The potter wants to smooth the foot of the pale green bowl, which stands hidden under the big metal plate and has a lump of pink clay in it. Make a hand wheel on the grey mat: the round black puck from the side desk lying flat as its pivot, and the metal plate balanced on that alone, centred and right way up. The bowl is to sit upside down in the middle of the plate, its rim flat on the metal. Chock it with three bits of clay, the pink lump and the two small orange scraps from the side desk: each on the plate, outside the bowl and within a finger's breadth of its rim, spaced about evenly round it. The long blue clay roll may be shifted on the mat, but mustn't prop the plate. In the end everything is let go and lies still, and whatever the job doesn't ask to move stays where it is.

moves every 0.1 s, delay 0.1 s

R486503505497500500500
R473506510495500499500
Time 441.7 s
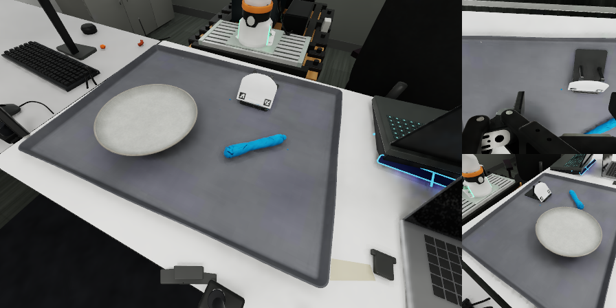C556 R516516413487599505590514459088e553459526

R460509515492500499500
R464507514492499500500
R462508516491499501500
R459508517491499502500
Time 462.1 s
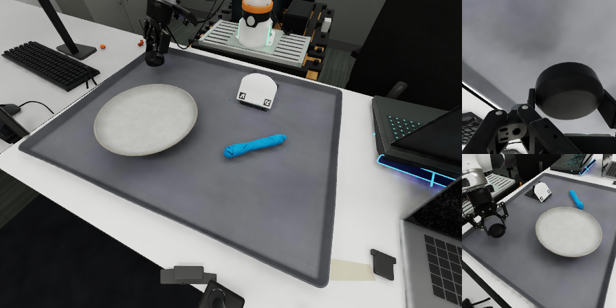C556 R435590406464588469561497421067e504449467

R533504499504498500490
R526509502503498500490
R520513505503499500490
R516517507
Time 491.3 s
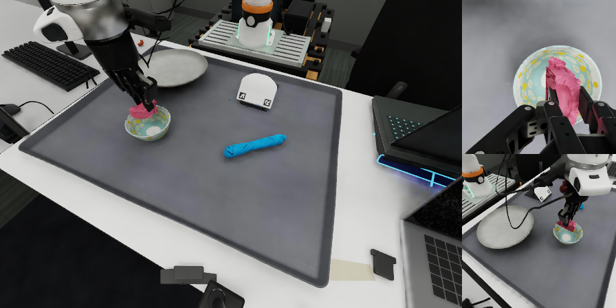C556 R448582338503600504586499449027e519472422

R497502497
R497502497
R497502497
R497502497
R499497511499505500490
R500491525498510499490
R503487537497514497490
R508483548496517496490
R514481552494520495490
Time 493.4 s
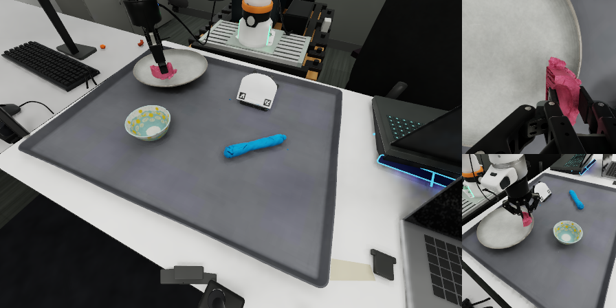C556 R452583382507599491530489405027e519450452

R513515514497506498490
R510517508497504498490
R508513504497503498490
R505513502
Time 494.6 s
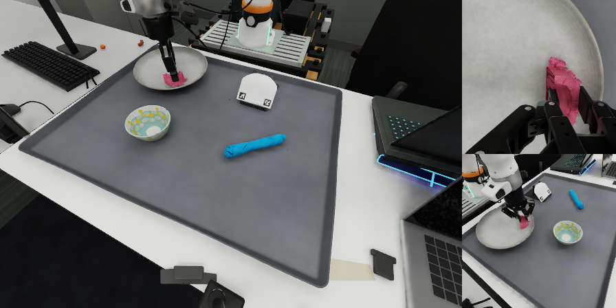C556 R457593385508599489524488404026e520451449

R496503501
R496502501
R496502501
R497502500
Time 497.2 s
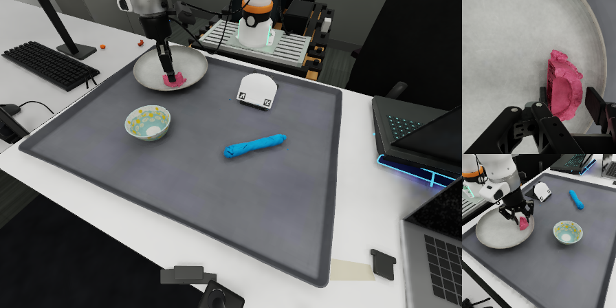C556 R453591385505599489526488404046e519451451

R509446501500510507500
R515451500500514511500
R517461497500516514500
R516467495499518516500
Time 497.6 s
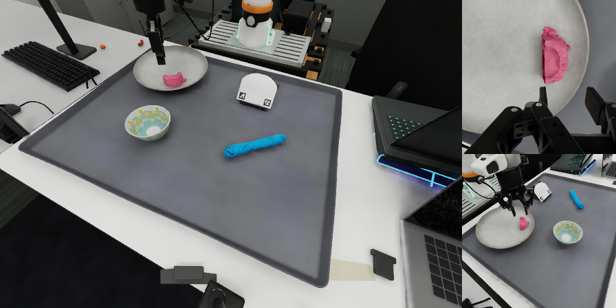C556 R450576384492599491519493402046e517446466

R513475492499518518500
R507481493500518520500
R502488493501518521500
R498493493502519522500
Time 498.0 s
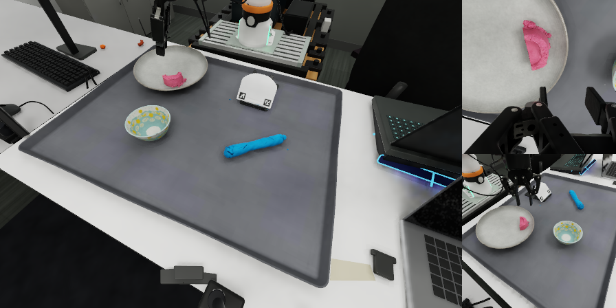C556 R454567379469595493503493400046e517445474

R494498490502519523500
R489503486502518524500
R487510480501518526495
R486516475501518527495
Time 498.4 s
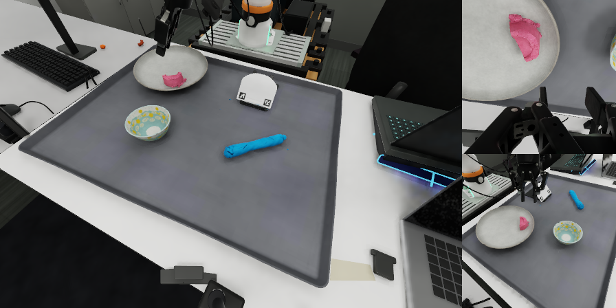C556 R455566375450586499488492401045e520446468

R488522469500517527500
R490525462500517528500
R492528458499515528500
R492528457499514527500
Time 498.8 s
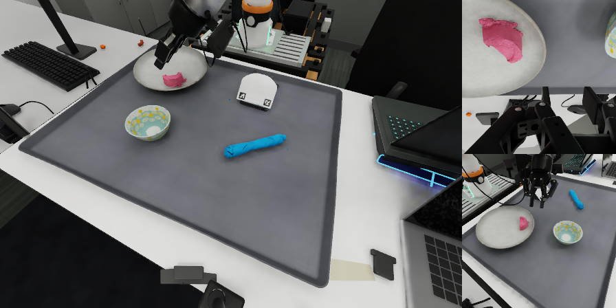C556 R455571368435575507476488404041e525450453

R491525461499511524500
R491521465499509520500e522542441
R491516471499507517500e517537453
R492512476499506514500
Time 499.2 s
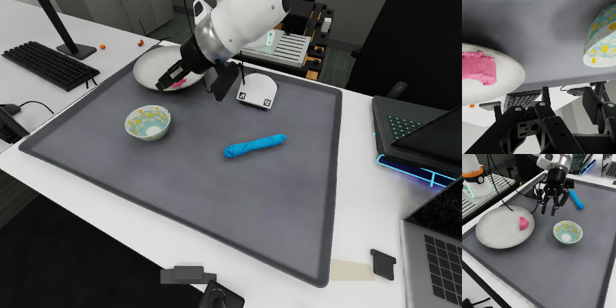C556 R455580357422562513470482406041e532460434

R492509481499506512500
R493507485499505510500
R495505489499505508500
R497505491499505507500
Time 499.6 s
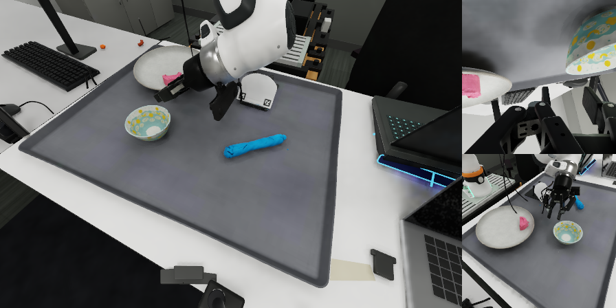C556 R454583352418555515469478408041e535467426

R498504493499505506500
R498504493499505506500
R499504494499504506500e513518486
R499503496499504506500e512515489
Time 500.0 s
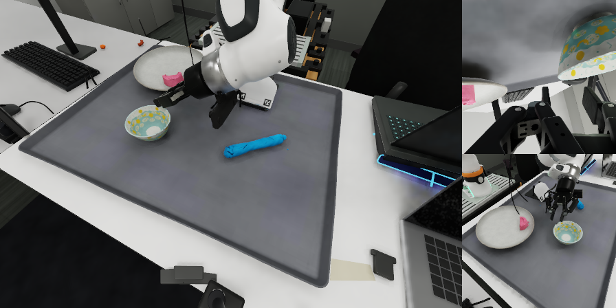C556 R454585349416552517467476409041e536471422

R498500498500503505500
R498498500500503505500
R497496501500503504500
R497495502500503504500
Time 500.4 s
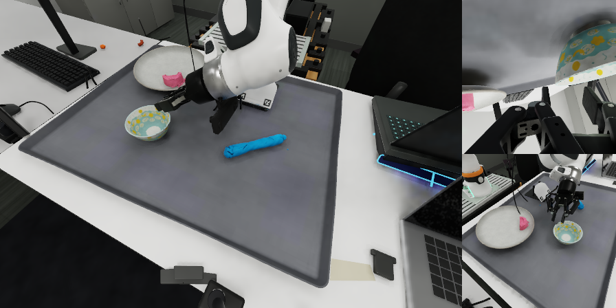C556 R454587348416551517467476409041e538473421

R497495502500502504500
R498496502500502504500
R500498501
hold
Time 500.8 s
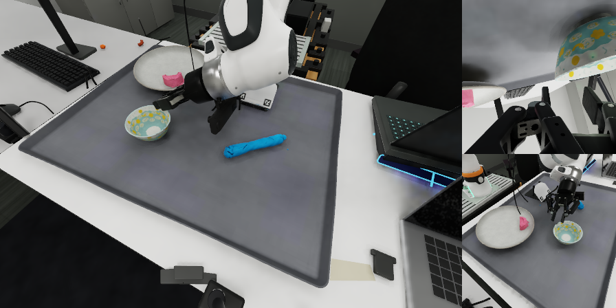C556 R453586348415549519466475410041e538474420

hold
hold
hold
hold
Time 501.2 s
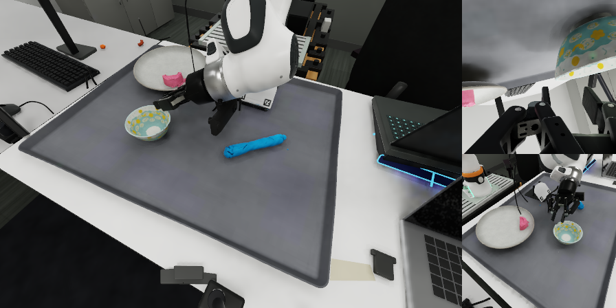C556 R453586348414547519465474410041e539475420

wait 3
R494506500
R488511500500502499500
R484515501
R481518500
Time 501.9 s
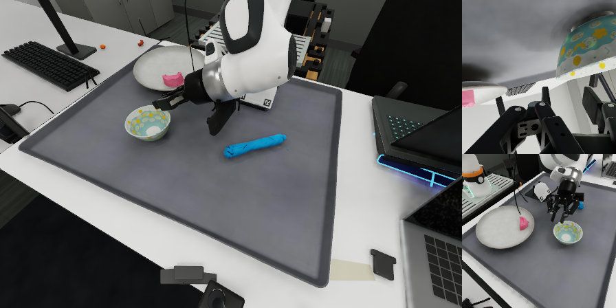C556 R452586349414547520464474410041e539475419

R481519499
R483520498
R488516497e502512492
R492511496e505509494
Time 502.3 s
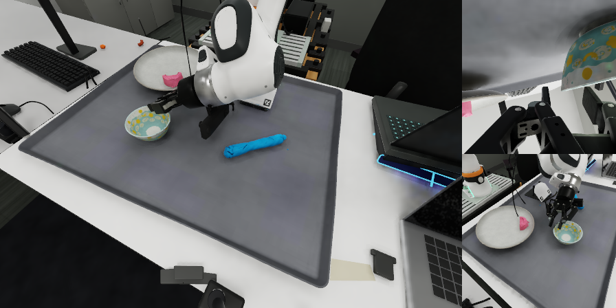C556 R447590350415547522463475411041e538478417

R496507495499499499489
R499504495499498499489
R501503495500498499484
R500503496500498499491
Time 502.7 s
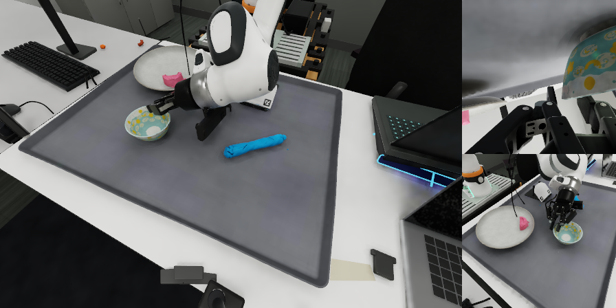C556 R446592350415547522462474411029e539480416

R499503497500498499485
R499503498501499499491
R499502500501499499482e507503499
R500501500501499499488e507502499
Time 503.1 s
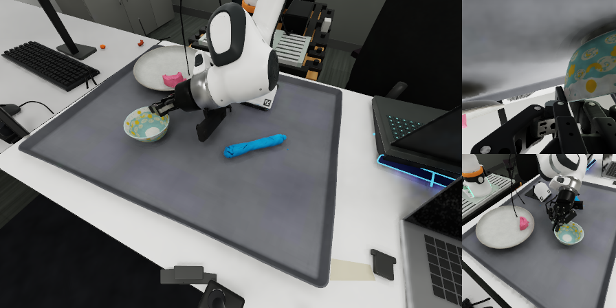C556 R446593349415548521463474411010e539481415

R500500500501499500491
R501499501500500500492
R501500501500500500492
R501500502500500499492
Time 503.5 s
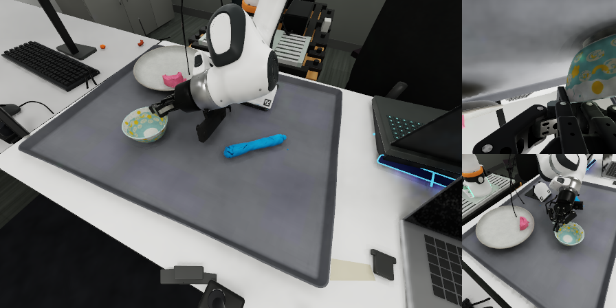C556 R446593349415548521464474410008e541481415

R500499502
R500500502
R501500502
hold
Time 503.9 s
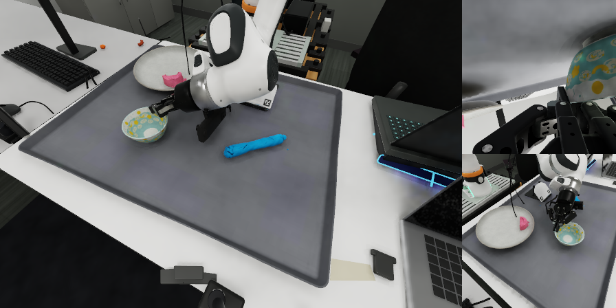C556 R446593349415548521464475410008e541481415

R501487502
R501475502
R501462502
R502453502
R502449504
R503447506
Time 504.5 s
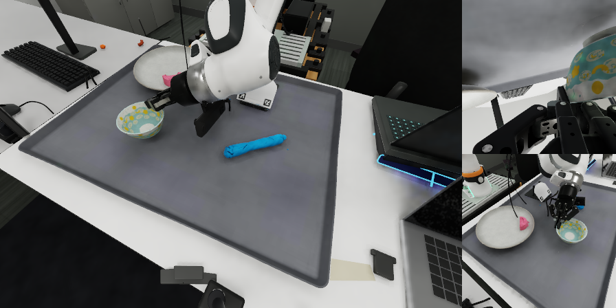C556 R445585347415549520465474410008e541478418

R503448507
R503448507
R502461507
R502473507
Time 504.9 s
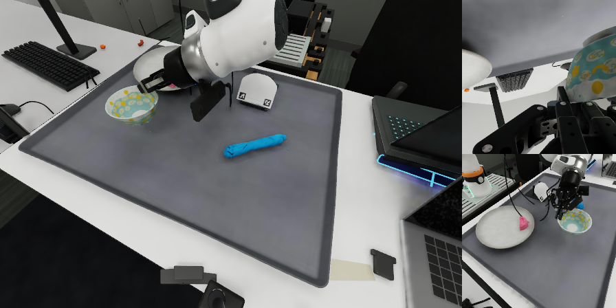C556 R446572347416550520464475410008e540470423

R501484507
R500488506501501503492
R499489504501501503492
R499488503501501503492
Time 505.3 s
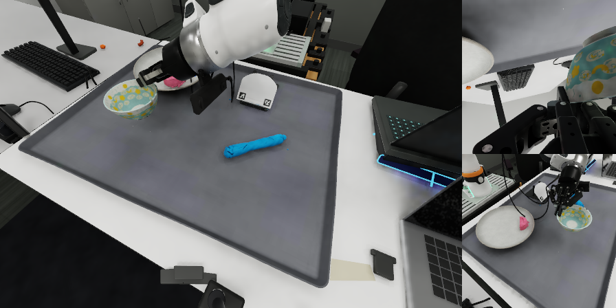C556 R446570349416551520463475410008e540468425

R499489501500500503492
R499491499
R500494499
hold
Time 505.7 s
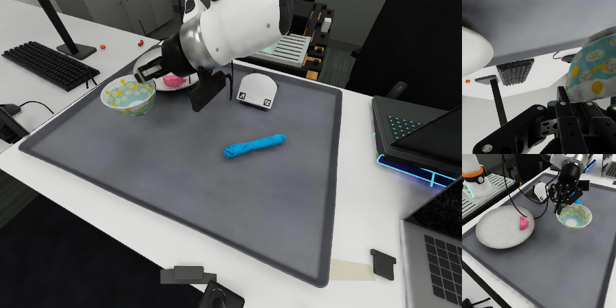C556 R446567349415548521464475410008e540467426

hold
R501503500
R501503501
R500503501
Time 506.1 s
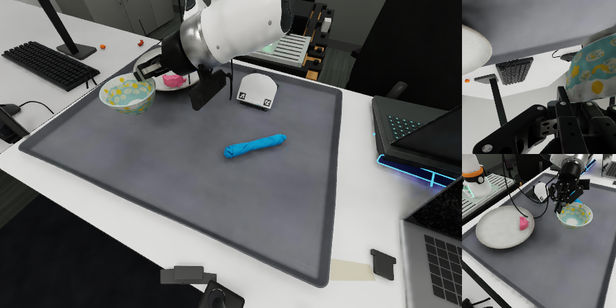C556 R446567349415548521464475410008e540467426

hold
hold
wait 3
R499500499511494497492
R499500499522488495492
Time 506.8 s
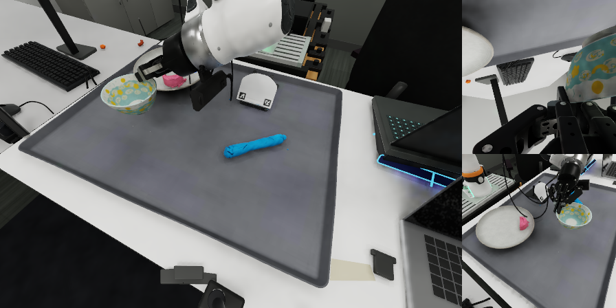C556 R446567349415548521464476410008e539467426

R499500499540478490492
R499500499553470487492
R499498499562466485492
R498497499565464484492
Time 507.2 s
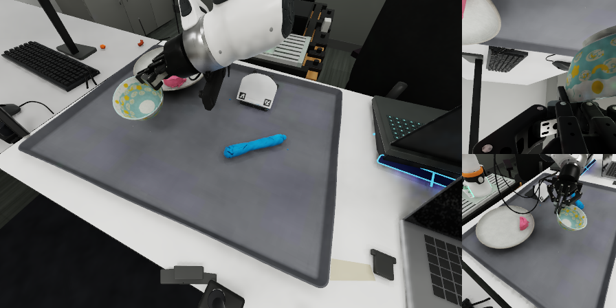C556 R446568349414548520484514402008e538467426

R499497499567463484492
R499497499568462484492
R499497499569462484492
R499498500569462484492
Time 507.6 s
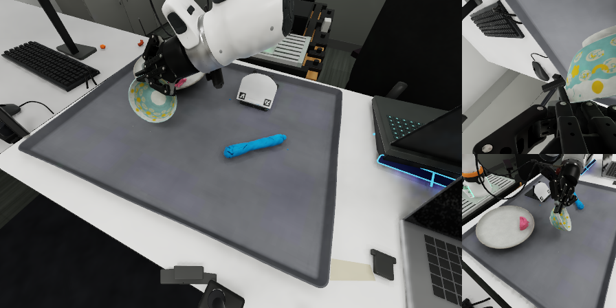C556 R446568349414548520524570433008e535466427

R499499500570462484493
R499499500570462484493
R499499500570462484493
R498500500571461483493e486498502
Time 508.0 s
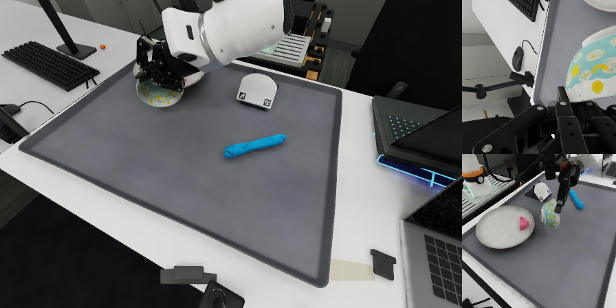C556 R446568349414548520551585513008e532465428

R498500500562466485493e486498502
R498500500554471487493
R491509490537480496493
R485518479524486504493
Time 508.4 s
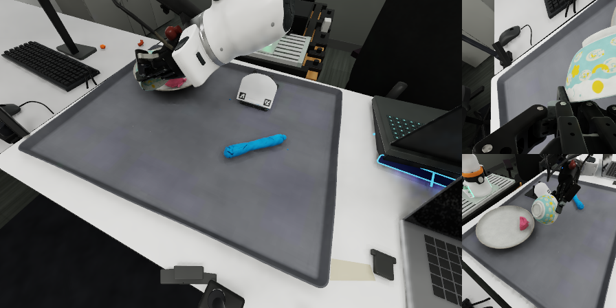C556 R446567349414548520548559565008e529465428

R480528470516490509493
R482530472511493509493
R480534468510494511493
R478534464509494512493
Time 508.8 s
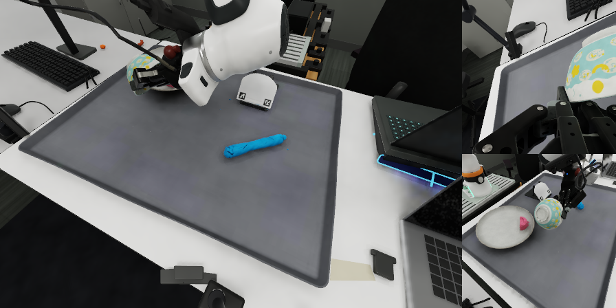C556 R442572343409539516536551578008e529472422

R476533460508493513493
R479528466506495511493
R481529471505496510493
R484529475504497509493
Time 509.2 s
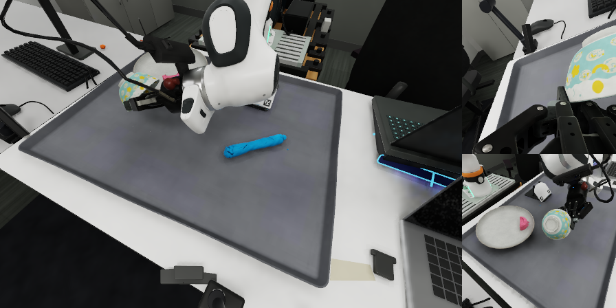C556 R438579335406531512527550582008e530481414

R486527478504497508493
R488524483503498507493
R490523487502499505493
R492521491501499504493
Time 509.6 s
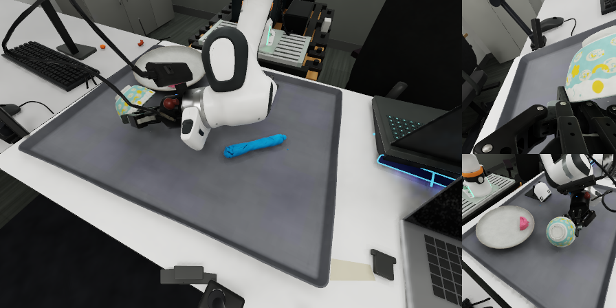C556 R435584330404525510522549584008e529490410

R493519493501500503493
R494518495
R495518496
R496518497
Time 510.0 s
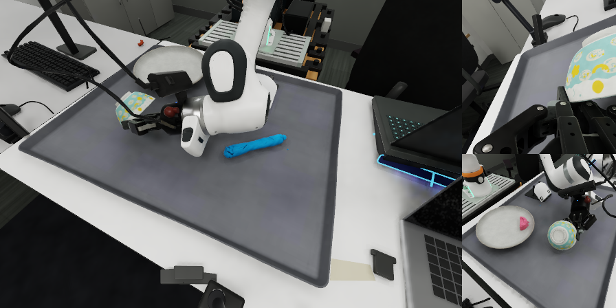C556 R434588329403524510521549585008e529494408

R496519497
R496517498
R496514498
R496512498
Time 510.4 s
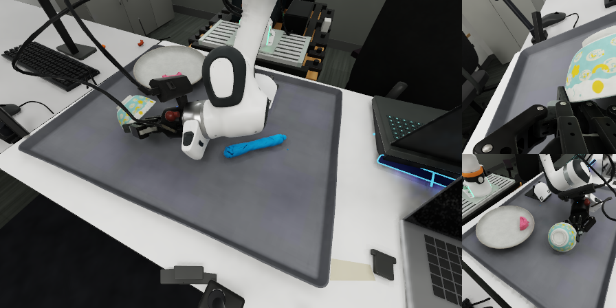C556 R434590328403523510520549585008e529496407

R497510499
R497510499
R497510499
R497509500
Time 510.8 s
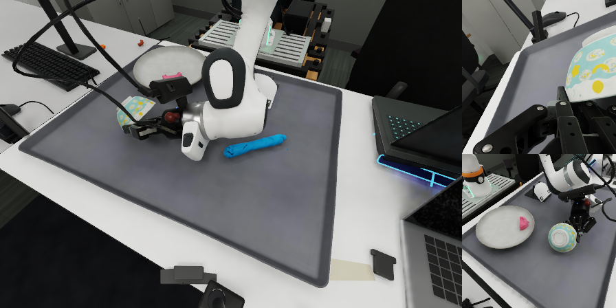C556 R434591328403523510520549585008e529497407

R498507500
R499505500
R501504500
R502504501
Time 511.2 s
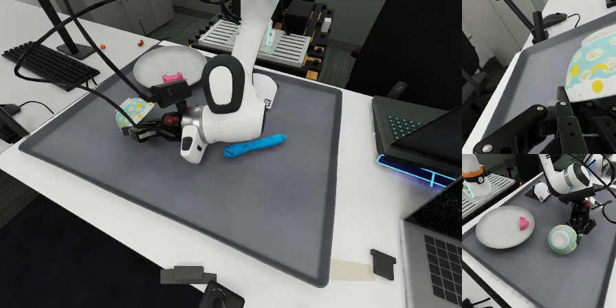C556 R433592328403521510519549585008e529499406

R502504502
R502504502
R502504502
R502504502
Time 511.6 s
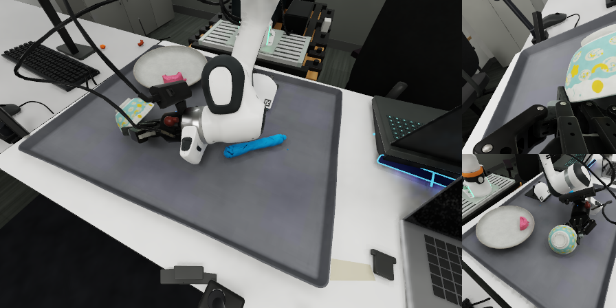C556 R433592328403521511520549585008e529499406

R502503501
R501502501
hold
hold
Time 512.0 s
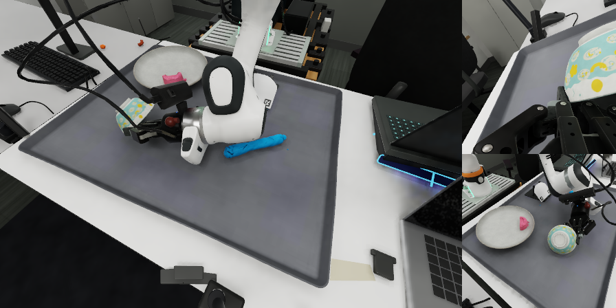C556 R433593328403522511520549585008e529499406

hold
R500500500500499500528
R500500500500499500528
R500500500500499500526
R499496500500500501517
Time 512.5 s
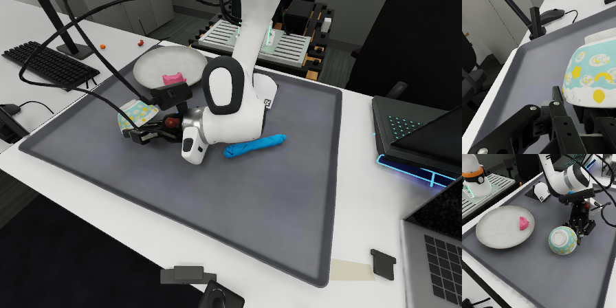C556 R433594328403523510520548585023e529499406

R499494499500500501508
R500494499
R500494499
R501495499
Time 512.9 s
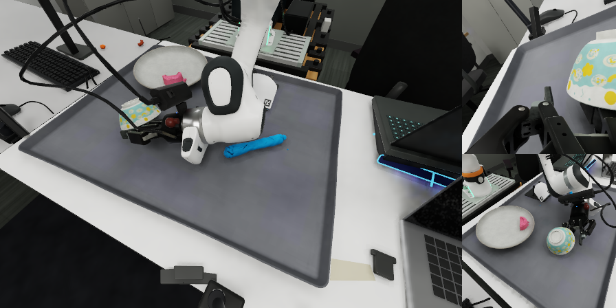C556 R433594328403523510520548585036e529499406

R501495499
R501495499
R500496499
R500497500
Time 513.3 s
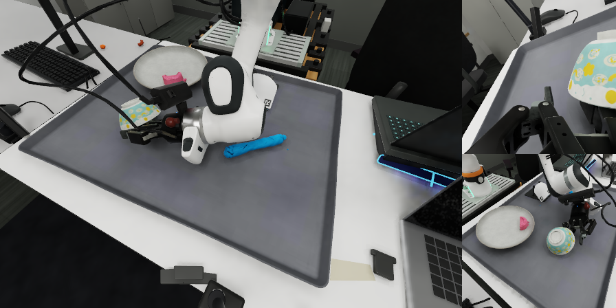C556 R433594328403523510520548585036e529499406

R502505498499500495500
R503514497499500489500
R508518491499500485500
R512520487499501483500
